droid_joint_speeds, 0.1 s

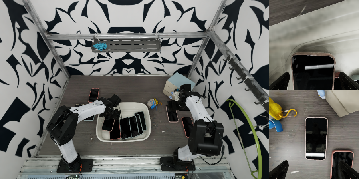R joints -8 86 66 -53 -4 -8, 321 -337 114, 28 3 -96, 2 -100 -3, 90. L joints -37 104 69 -44 -13 -25, 311 121 39, 26 8 -96, -16 -98 -13, 90. Camera -128 -42 885, 63 -1 -78, -2 -100 0

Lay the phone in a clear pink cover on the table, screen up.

[0.00, 0.00, 0.00, 0.00, 0.00, 0.00, 0.00, 0.00, -0.02, -0.02, 0.03, 0.00, 0.00, 0.00]
